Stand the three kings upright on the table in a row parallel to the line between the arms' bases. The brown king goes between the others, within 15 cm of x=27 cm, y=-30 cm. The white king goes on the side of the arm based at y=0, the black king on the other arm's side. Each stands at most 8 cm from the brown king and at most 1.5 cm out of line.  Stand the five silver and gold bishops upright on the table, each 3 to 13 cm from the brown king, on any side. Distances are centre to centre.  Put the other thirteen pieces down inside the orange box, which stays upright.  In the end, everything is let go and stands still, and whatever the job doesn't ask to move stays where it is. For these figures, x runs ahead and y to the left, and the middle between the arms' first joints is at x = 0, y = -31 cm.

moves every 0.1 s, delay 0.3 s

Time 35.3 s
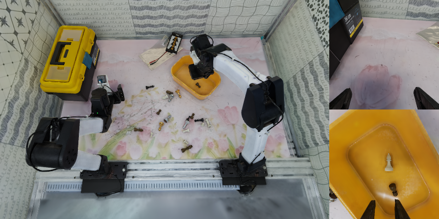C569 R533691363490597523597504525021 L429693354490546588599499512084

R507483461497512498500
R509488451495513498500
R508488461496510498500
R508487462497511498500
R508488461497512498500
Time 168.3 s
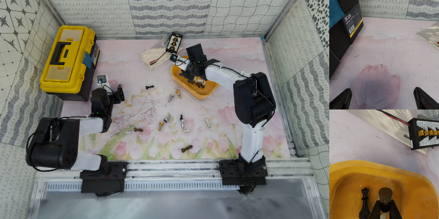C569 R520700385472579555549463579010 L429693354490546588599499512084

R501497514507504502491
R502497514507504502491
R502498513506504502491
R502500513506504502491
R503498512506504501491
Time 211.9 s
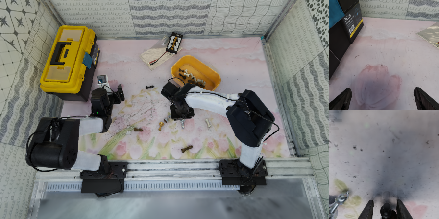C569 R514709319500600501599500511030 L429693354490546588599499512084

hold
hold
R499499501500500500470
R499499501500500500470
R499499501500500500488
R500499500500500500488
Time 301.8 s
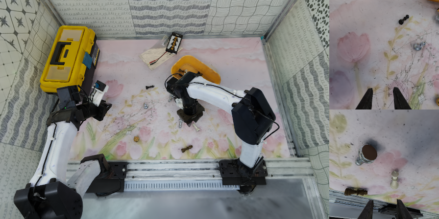C569 R526697308516594471585502553030 L432680325530579554588498453027

R508512500501496497500
R508513499500497497500
R508511499500498497500
R507509499500498497500
R507508498499498497500
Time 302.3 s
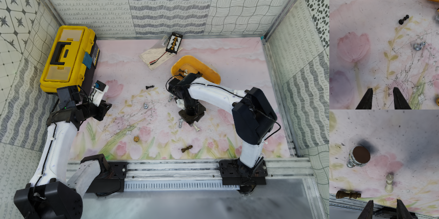C569 R528699309517595473582502557030 L432680325530579554588498453027

R508507498499498497500
R508507497499498496500
R508507497499498496500
R508507497499498496500
R508507497499498496500
R508507497499498496500
R508507497499498496500
R506506497499498497500
R504505498
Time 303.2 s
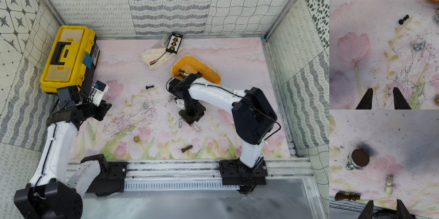C569 R528700309516595473582502557030 L432680325530579554588498453027

R502504499
R501503499
R501503499
R501503499
R501503499
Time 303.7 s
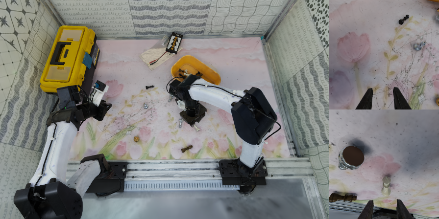C569 R529700309519595473581500558030 L432680325530579554588498453027

R501503499
R501503499
R501502499
R501502499
R500502499
R500502499
R501502499
R501502499
R501509499
R502514498
R502517499
R502516500
R500512501
R500511501
R500511501
R500513501
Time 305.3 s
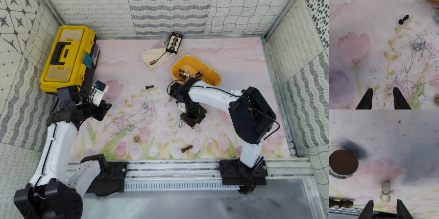C569 R530705308519594473581500559030 L432680325530579554588498453027

R500511501
R500510501
R501508500
R501507500
R501506499
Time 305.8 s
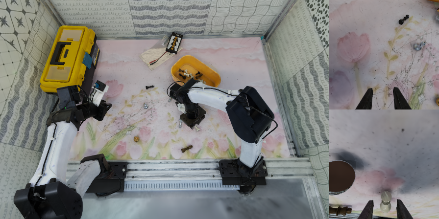C569 R530707309519595474581500559030 L432680325530579554588498453027

R501505500
R501504500
R502504499
R502504499
R502504499
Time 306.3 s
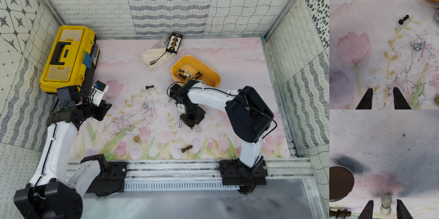C569 R530708309519595474581500559030 L432680325530579554588498453027

R501504500
R501503500
R501503500
hold
hold
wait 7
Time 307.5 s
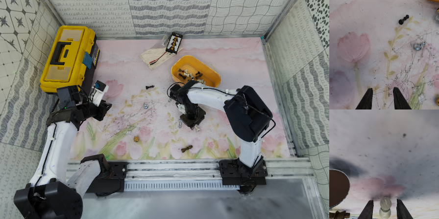C569 R530709308519594473581500558030 L432680325530579554588498453027

R499499500500501500470
R499499500500501500470
R500499500500501500489
R499499500500501500489
R500500500500501500489
R499499500
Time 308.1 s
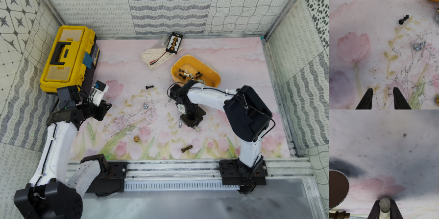C569 R530709308519594473581500558012 L432680325530579554588498453027

R499499500
R499499500
R499499500
R499491500
R500483500
R494468500503500503490
R488455500506499506490
R477456500511497512490
R468462499515496517490
R463475497517495519490
R460486498518495521490
R459492500518496522490
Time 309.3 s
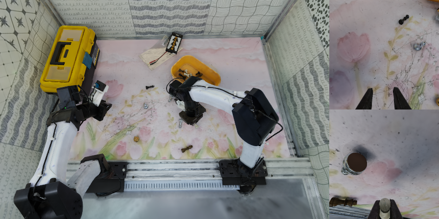C569 R526699310513597481580502560012 L432680325530579554588498453027

R455492503519496524490
R452490506521496525490
R449487507522496526490
R448486508522496527490
R448484510523496528490
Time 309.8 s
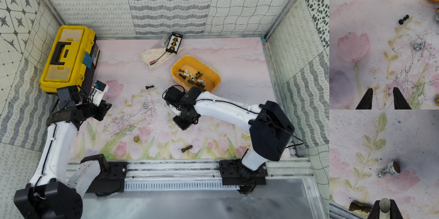C569 R514698307492600499574506567012 L432680325530579554588498453027

R448483511523496528490
R447480511523496529490
R444477512524496530490
R444474512524496530490
R443471511525496531490
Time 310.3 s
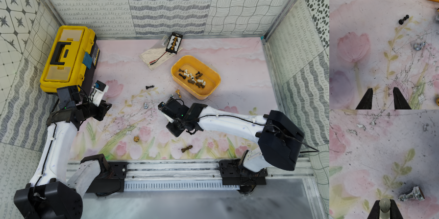C569 R501700306469593517567508574012 L432680325530579554588498453027

R443469511525495532490
R443469511525495532490
R444471510524495531490
R445472508524495530490
R448470507524495530490
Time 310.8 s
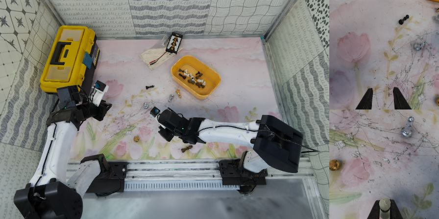C569 R486699307444576534559508580012 L432680325530579554588498453027

R459468506519496526490
R463466506518496525490
R466465504516497524490
R470469502515497521490
R475475499513497519490
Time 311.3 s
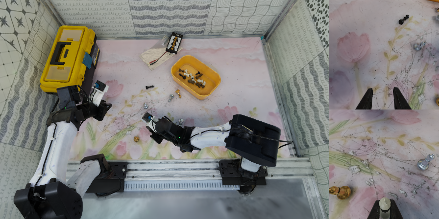C569 R473700308428555542553504585012 L432680325530579554588498453027

R479476500511498517490
R481478499510498516490
R483479499509498515490
R486480498507498513490
R488481498506499512490
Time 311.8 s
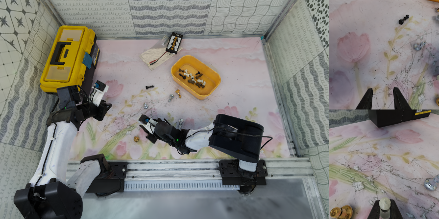C569 R466700309421542545550501587012 L432680325530579554588498453027

R489482498505499511490
R491482498505499510490
R491481497504499509490
R492478497504499509490
R492479497504499509490
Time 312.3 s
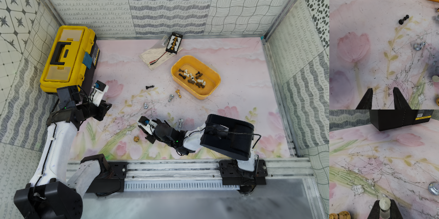C569 R465702309419538546549500587012 L432680325530579554588498453027

R492479497504499509490
R492479497504499508490
R492480497504499508490
R493481497504499508490
R493481497504499508490
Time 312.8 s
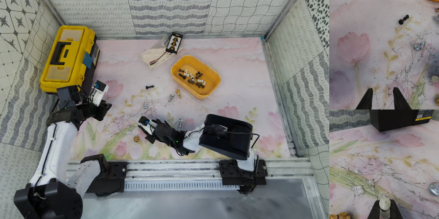C569 R464701309419537546549500587012 L432680325530579554588498453027

R492481497503499508490
R493481497503499508490
R493481497503499508490
R493481497503499508490
R493481497503499508490
R493481497503499508490
R493483497503499507490
R495486498503499506490
R497490499502500504490
R499492500501500503490
R499494500
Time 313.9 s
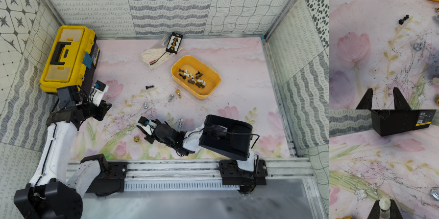C569 R463698308417532545548501588012 L432680325530579554588498453027

R499495500
R499495500
R499495500
R499495500
R499495500
R499495500
R500496500
R500497500
R500498500
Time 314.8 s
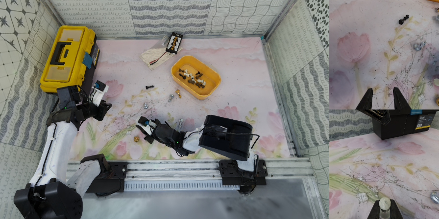C569 R462697309416530546548501588012 L432680325530579554588498453027

R500498500
R499504501
R498508502
R498512503
R498513503
R497510504
R497506504
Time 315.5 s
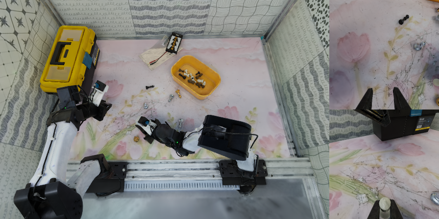C569 R462699309416530546548501588012 L432680325530579554588498453027

R496506504
R496503503
R496501503
R496500504
R497500504
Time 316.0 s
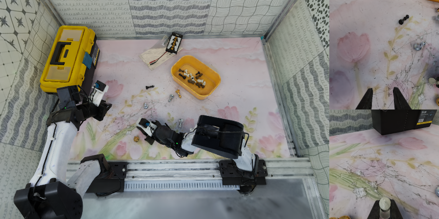C569 R463704308417531546548501588012 L432680325530579554588498453027

R497501504
R497500503
R497500503
R497500503
R497500503
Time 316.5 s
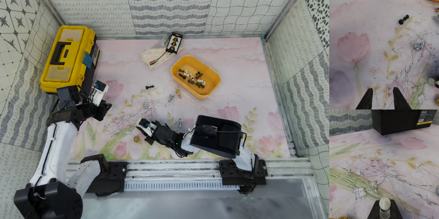C569 R462704308416530546548501588012 L432680325530579554588498453027

R498500502
R498500502
R498501502
R498501501
R498500501
R498500501
R498500502
R498500502
R498500502
R498500501
R498500501
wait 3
R499500501500500500525
R500500501500500500525
R500500501500500500519
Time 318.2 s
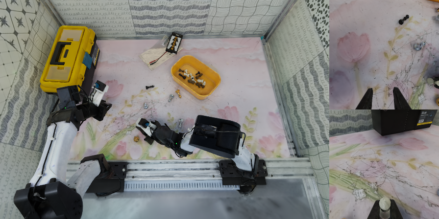C569 R462704309416529546548501588012 L432680325530579554588498453027

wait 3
R500496501
R500492501
R500484501
R501476501
R500471501
R500470501
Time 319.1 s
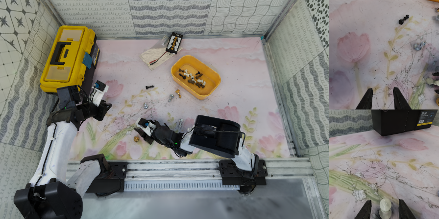C569 R462704309416530546548501588036 L432680325530579554588498453027

R501481500
R502491500
R502494500
R501493500
R501492500
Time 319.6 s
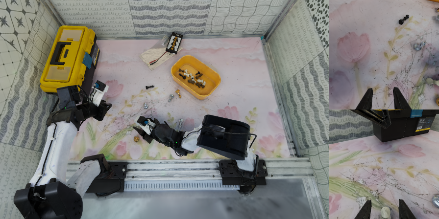C569 R461697309416529546548502588036 L432680325530579554588498453027

R501491500
R501491500
R501491500
R501491500
R501491500
R501491500
R501493500
